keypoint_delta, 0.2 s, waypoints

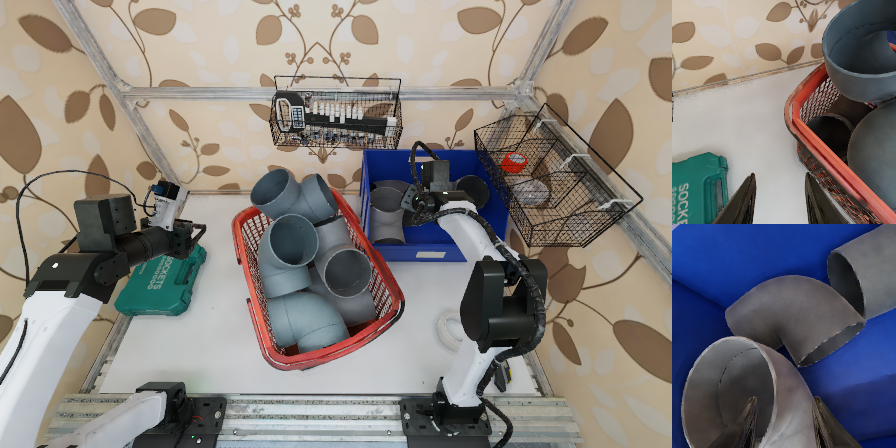R 227 604 576, -5 71 71, 89 34 -29, 40. L -321 483 383, 25 57 79, 95 0 -31, 36. Camera 799, 0 78 63, 100 1 0

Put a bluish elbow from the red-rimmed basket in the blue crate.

R484472485455483491451500505 L500500500496500501504500499
